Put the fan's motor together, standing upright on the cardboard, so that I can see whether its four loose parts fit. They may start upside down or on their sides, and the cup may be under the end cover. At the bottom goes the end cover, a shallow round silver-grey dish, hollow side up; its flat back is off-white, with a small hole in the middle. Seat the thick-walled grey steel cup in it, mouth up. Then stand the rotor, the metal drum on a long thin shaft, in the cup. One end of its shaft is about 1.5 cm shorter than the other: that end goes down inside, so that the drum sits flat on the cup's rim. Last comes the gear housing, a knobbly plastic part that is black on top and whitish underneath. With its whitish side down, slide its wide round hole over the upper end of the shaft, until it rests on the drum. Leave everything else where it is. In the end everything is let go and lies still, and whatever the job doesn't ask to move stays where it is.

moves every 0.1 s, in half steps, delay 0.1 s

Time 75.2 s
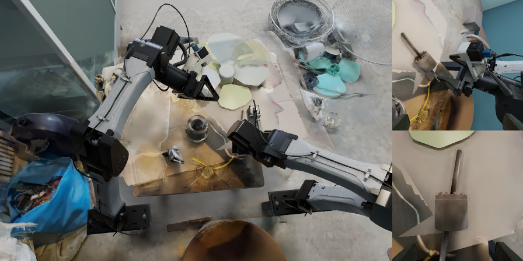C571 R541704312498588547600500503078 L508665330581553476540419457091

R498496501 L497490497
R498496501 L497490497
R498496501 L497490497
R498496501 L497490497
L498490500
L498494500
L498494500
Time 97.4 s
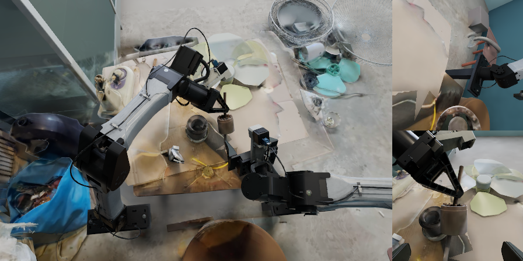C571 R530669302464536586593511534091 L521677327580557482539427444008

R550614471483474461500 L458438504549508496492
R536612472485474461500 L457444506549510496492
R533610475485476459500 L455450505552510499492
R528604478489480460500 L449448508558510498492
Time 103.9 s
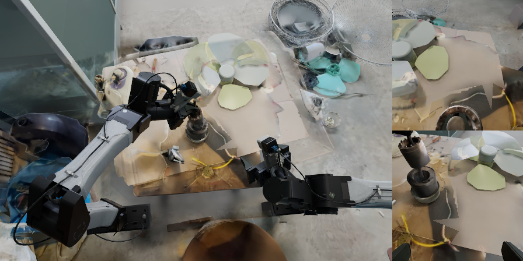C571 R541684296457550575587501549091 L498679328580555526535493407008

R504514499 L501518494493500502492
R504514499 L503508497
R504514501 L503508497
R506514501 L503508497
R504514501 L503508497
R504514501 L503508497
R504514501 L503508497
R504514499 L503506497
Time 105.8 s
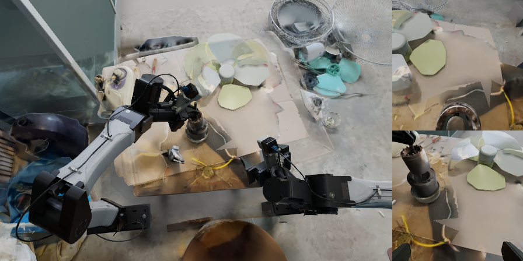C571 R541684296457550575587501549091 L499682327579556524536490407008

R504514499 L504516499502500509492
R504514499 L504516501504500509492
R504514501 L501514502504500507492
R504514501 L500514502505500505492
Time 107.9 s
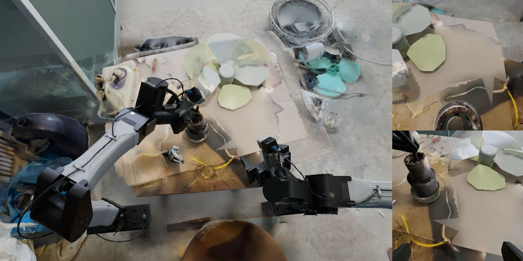C571 R541684296457550575587501549091 L500686327576559525536492407008

R504514499 L498504500500500502524
R504514501 L500502500500500500517
R506514501
R506514501 L498504500
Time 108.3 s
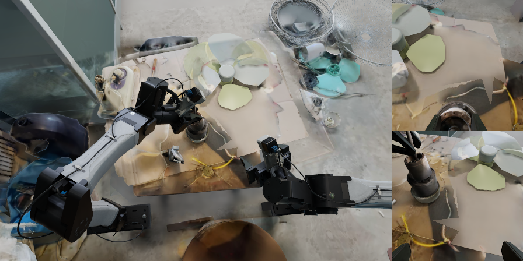C571 R541684296457550575587501549091 L500686327577559525536492407031

R504514501 L496506499
R496514499504494491471 L483496496
R488516497510486484471 L469486492
R480520497517478475486 L448470487
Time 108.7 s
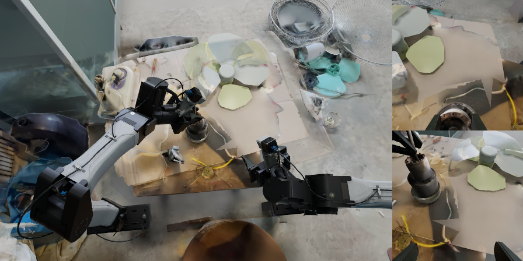C571 R540683296457550575587500550070 L500686326577559524535491407031

R476524496523472467500 L433454487
R473526493526468461500 L426444490508498500540
R473528493529466460500 L423444495513500499540
R481526493523472467500 L446454503513500499538
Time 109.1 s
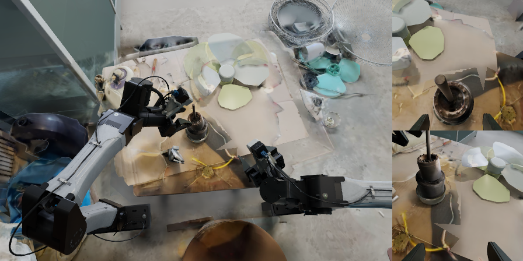C571 R535684296453546575580486559063 L490681322576561523538487408062

R485526492520474468500 L442460508517500498521
R482522491520474470500 L431466505515498498510
R480522491518474469500 L424468506515494498500
R480526491520474468500 L423468501517494496500
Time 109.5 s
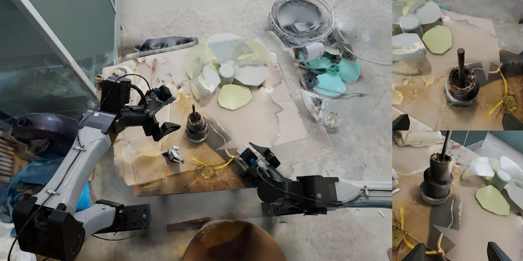C571 R532685296449544574570470565063 L479677323576559528541490409091

R478526490520472470500 L421474495517494496500
R480526491520474470500 L421480493515494498500
R478526490523470467500 L431488487513496497500
R474526489525466465500 L442494485511496499500
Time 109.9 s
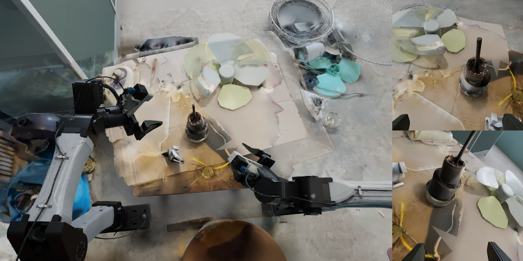C571 R528686295445542572557456569063 L466672324576554537546495412091

R472528489526464461500 L463500484508498500500
R470530488529462460500 L483504485
R469530490529462460500 L493510488
R471530491529462458500 L492512490
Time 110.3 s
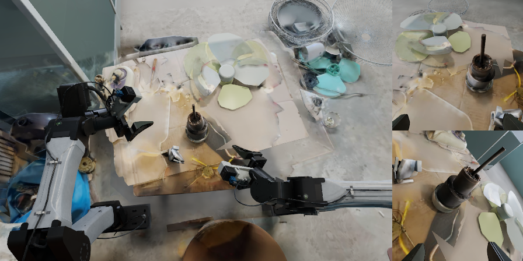C571 R522687294439541568538440570063 L461670323576551541548500412091

R471530491529462458500 L492514490
R469528490531462460500 L492514490
R469524490530462462500 L492514490
R469524490530462462500 L492514490
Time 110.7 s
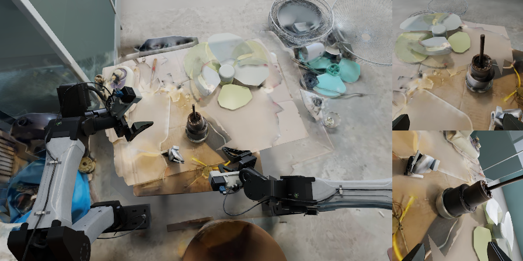C571 R516690293435543563513425564063 L461670323576551541547500412091

R469522492530462464500 L492514490
R465516491529460466500 L493510494
R463512491529460466500 L497506497
R460506488529460468500 L499504498
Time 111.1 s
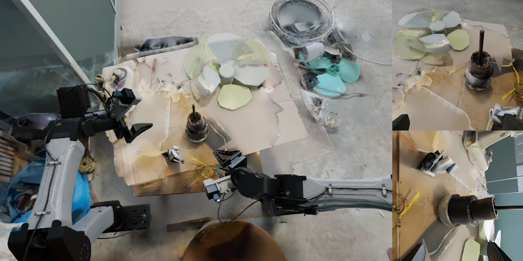C571 R512694292433547558487416553063 L460671322576552540547499412091

R455496489528460472500
R455494491529460474500
R454496493529460474500
R454498493528462472500
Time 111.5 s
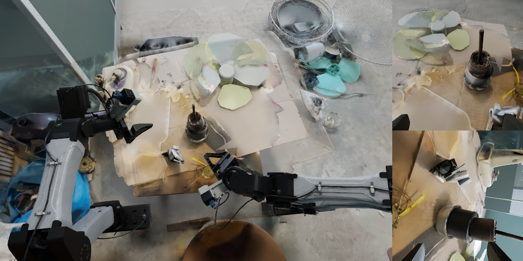C571 R507695291431551552464414536063 L460671322576552540547499412091

R455500497524468477500
R459502500518474484500
R465504501513480489500
R468502502508484492500
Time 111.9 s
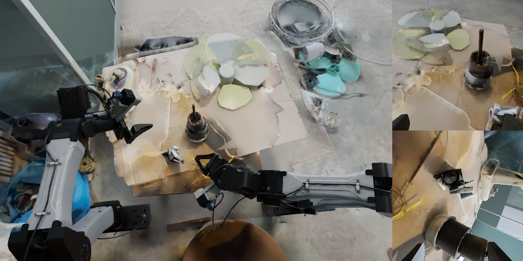C571 R501697291431554548449417520063 L460671322576552540547499412091

R472498505505488497500
R474498506504490499500
R476500506502492500500
R476500506502494500500
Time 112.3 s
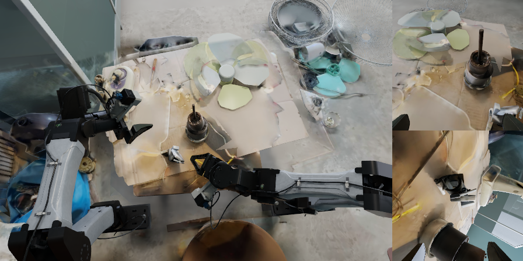C571 R498699292430555546445418514063 L460671322576552540547499412091

R480498505
R485494502
R489492501
R489490501
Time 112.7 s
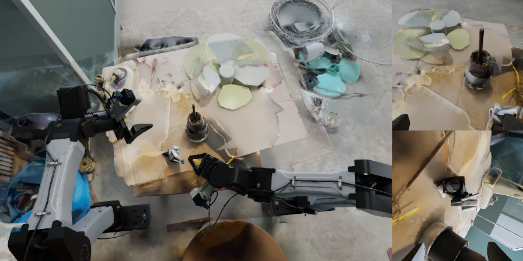C571 R497700292430555545443419512063 L460671322575552540548499412091

R489490501
R489490501
R489490501
R491492502
R496498501
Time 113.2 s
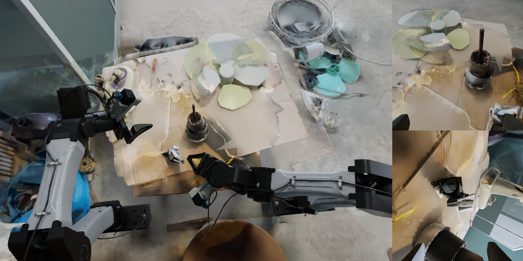C571 R496699292429555545444418512063 L460671322575552540548499412091

hold
hold
hold
R486506505
R473514508499500504500
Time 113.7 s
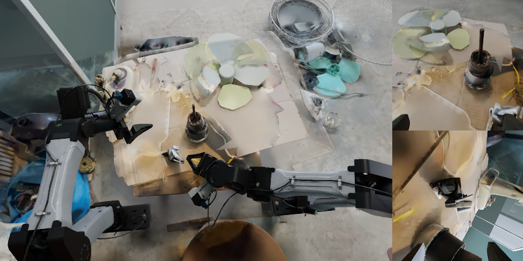C571 R495699292429554545445418512063 L460671322575552540548499412091

R460524513
R459530515497500503500
R470524511
R477520511
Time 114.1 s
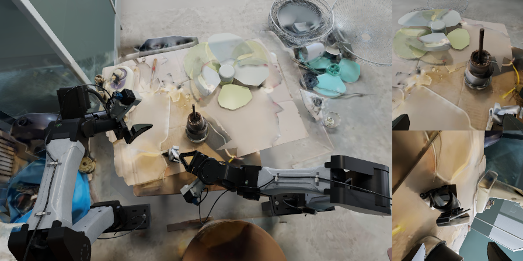C571 R489703295428552545447416513063 L460671322575552540548499412091

R477516511
R477516511
R484516508
R486512507
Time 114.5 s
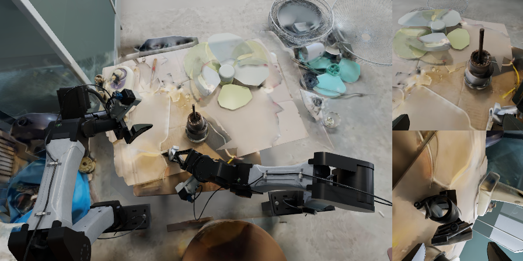C571 R485705297427552545448416514063 L460671322575552540548499412091

R488510507
R488510507
R488512507
R490510506
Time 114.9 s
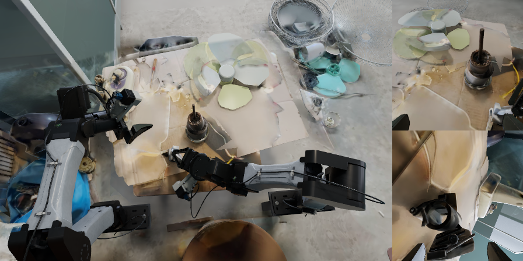C571 R482707298427552544448416514063 L460671322575552540548499412091

R495508503
R498504500
hold
hold
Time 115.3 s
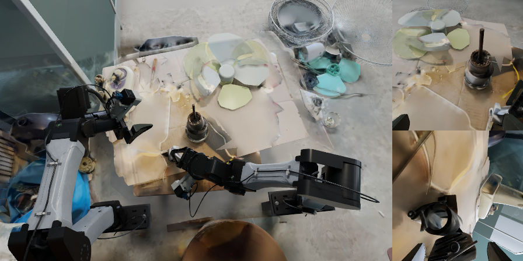C571 R481708299427553544447416514063 L460671322575552540548499412091

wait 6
R500500500500500500460
R500500500500500500460
R500500500500500500460
R500500500500500500463
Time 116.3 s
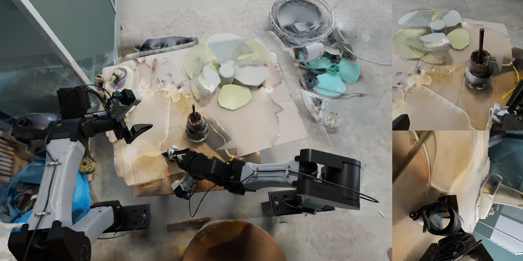C571 R481708299427553544447416514038 L460671322575552540548499412091

R500502500500500500463
R500502500500500500463
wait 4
R500480500
R500460500
R500430502498500501490
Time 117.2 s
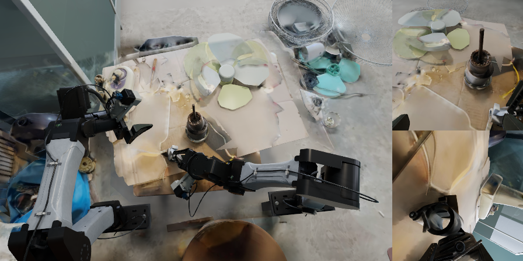C571 R481708299428554544446417514038 L460671322575552540548499412091

R499400504497500505490
R494376517491504510490
R491366529484506515490
R501370537472510514490
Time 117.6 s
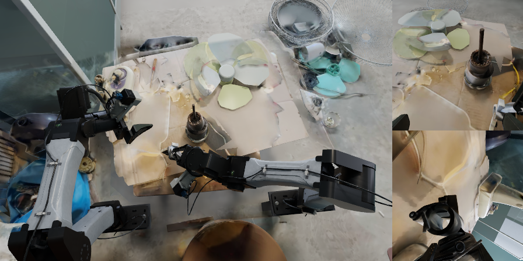C571 R482698300432560542441421517038 L460671322575552540548499412091

R509378537464512512490
R516380533457514514490
R517380529454514517490
R518392527452516519490
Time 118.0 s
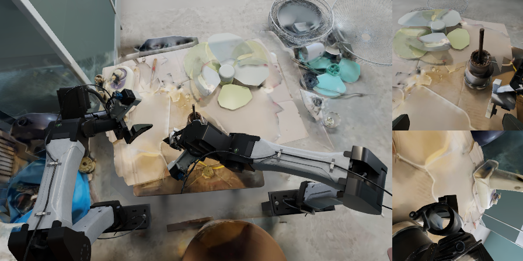C571 R485684308437569536441428536038 L460671322575552540548499412091

R514404526452516519490
R510422525452516517490
R506440526450518512490
R506458524449518508490
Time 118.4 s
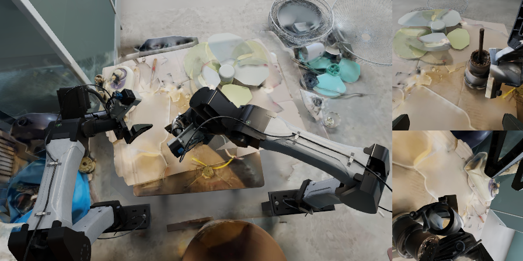C571 R488670314437573526450436558038 L460671322575552540548499412091

R508462525448518510490
R513456524450520512490
R513452522450520512490
R516452518450520512490
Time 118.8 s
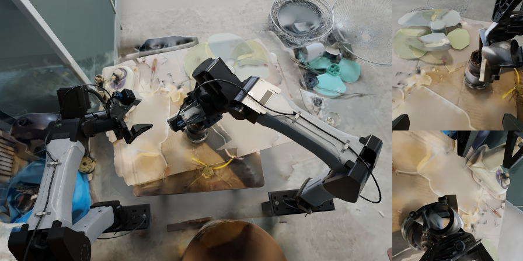C571 R491664321439578514458453578038 L460671322575552540548499412091

R516454517450520512490
R521456516450520512490
R519456513451520515490
R517462513451522515490
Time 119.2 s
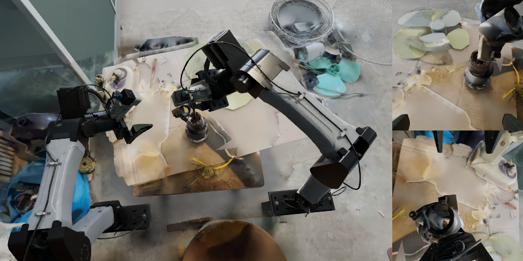C571 R495658326438578503470473591038 L460671322575552540548499412091

R516470510451522515490
R514480512449522514490
R513486514449522514490
R513490516449522514490
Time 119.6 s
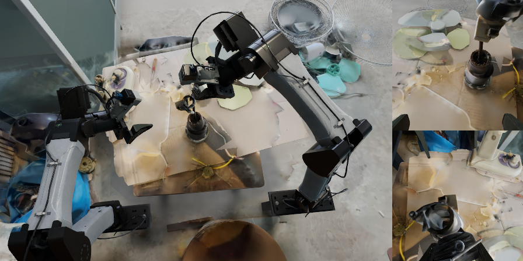C571 R499655331434575494483493598038 L460671322575552540548499412091

R511490513453520513490
R507488506464514512490
R504490501468512511490
R505494497473510510490
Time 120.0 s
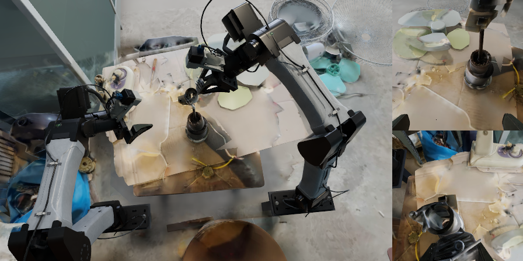C571 R502656335430570487493512599038 L460671322575552540548499412091

R506498500473510510490
R505502497476508506490
R503510495478506505490
R504518493478504505490
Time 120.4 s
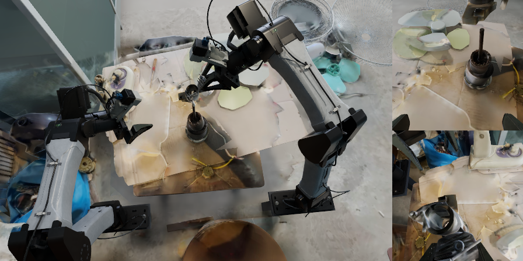C571 R503655336427567485498519598038 L460671322575552540548499412091

R504520493481504503490
R504512491485504502490
R502504490489502503490
R503502488491502504490
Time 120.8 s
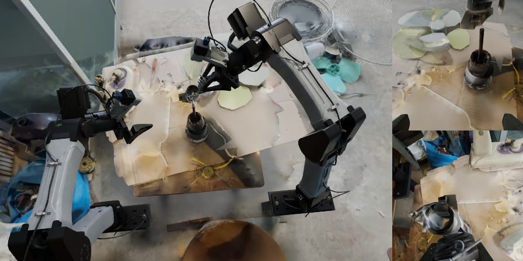C571 R503657337426566483500524597038 L460671322575552540548499412091

R503500488491500502490
R503498486491500502490
R503494486491500502490
R503494488493500502490
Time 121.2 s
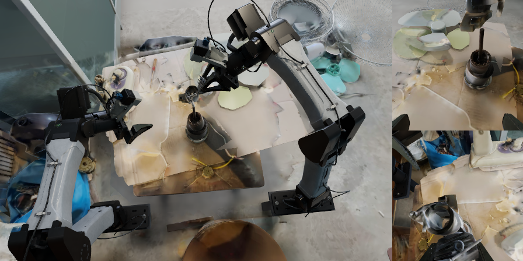C571 R503658337426566483500525597038 L460671322575552540548499412091

R503494488493500502490
R503494488493500502490
R503494488493500502490
R503494488493500502490
R503494488493500502490
R504494493
R503496495
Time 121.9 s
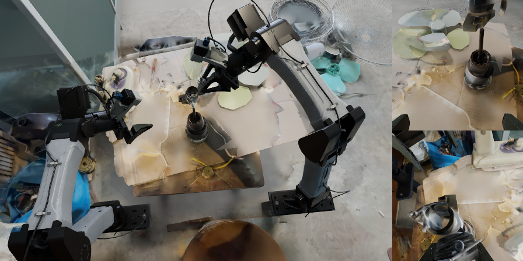C571 R503658336426565481499527596038 L460671322575552540548499412091

R503496497
R501496496
R501498496
R503498497
R503498497
R503498497
R501498496
R503498497
R503498497
R503498497
R501498496
R501504494
R501510494501500502490
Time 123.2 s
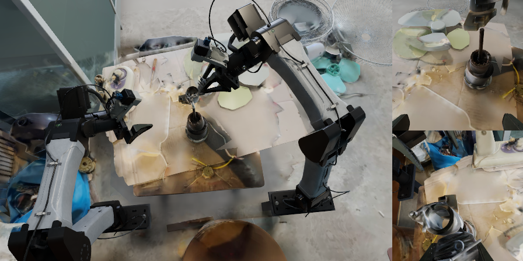C571 R503658336426564481499528596038 L460671322575552540548499412091

R500512494
R500502492
R500496490507500506490
R501494488507500506490
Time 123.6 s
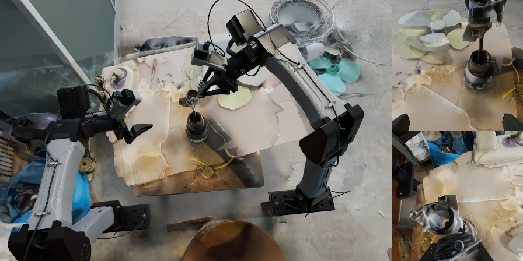C571 R503663336426564480500529596038 L460671322575552540548499412091

R501490488505500503490
R500486490
R500484492
R498484491
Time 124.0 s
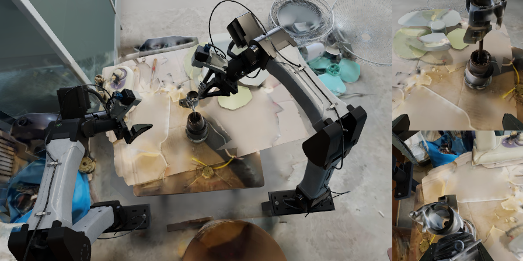C571 R503664336425564481500529596038 L460671322575552540548499412091

R500484492
R500484492
R498484491
R498484491505498503490
R500484494505498503490
R500484494505498503490
R498484491505498503490
R498484493
R500484494
R500484494505498503490
R500484494505498503490
R500484494505498503490
R498484493
R500486494
R500488494
R499492496
R499494496
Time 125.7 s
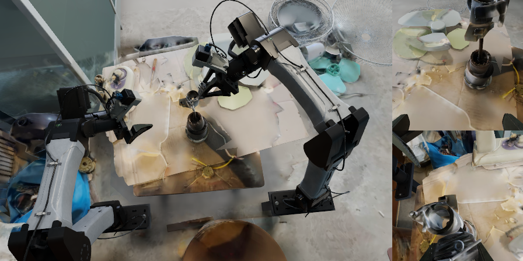C571 R503662335425563481500528596038 L460671322575552540548499412091

R499496496
R497496495
R497496495
R499496496
R496502499499500498490
R494508499495500497490
R491512502493500496490
R491514504493500496490
R492508506497500497490
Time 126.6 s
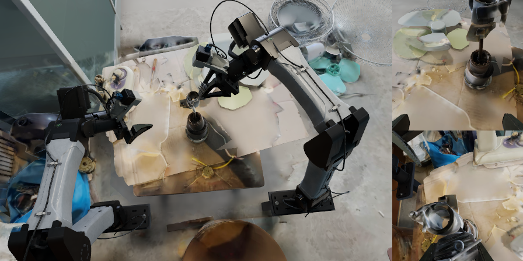C571 R503662335425564481500529596038 L460671322575552540548499412091

R492506506500500500490
R492502506502500500490
R493500504503500503490
R495500503
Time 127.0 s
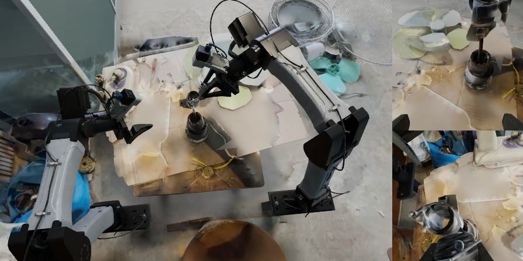C571 R503662335425563481500529596038 L460671322575552540548499412091

hold
R499502498
R497500497
R497500497
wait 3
R497502497
R497504497
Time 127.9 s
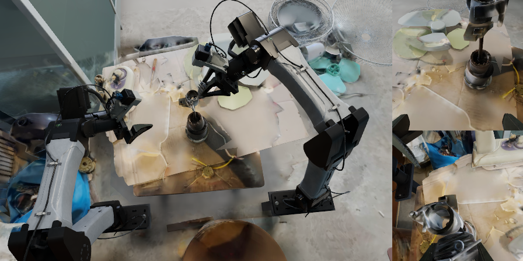C571 R503662335425563481500528596038 L460671322575552540548499412091

R497506495
R496504493
R498502493
R498496493
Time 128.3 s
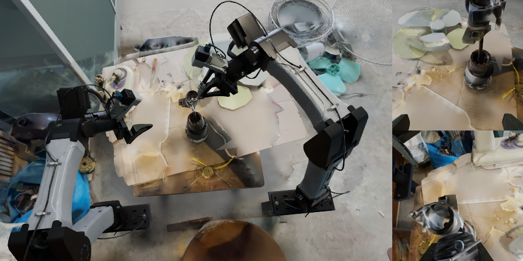C571 R503664336425563481500529596038 L460671322575552540548499412091

R498494493
R496494493
R496494493
R498494493
R498494493
R498494493
R498494493
R498494493
R498496493
R497498495
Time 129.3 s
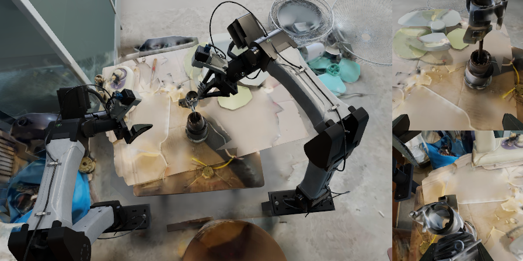C571 R502663335425563481500528596038 L460671322575552540548499412091

hold
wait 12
R499520506497500497490
R498534510493500496490
R497542512491500494490
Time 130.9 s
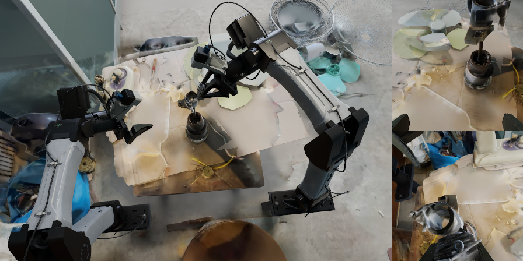C571 R502663335425563481500528596038 L460671322575552540548499412091

R497542514491500494490
R500530510495500497490
R500516506498500500490
R503502503
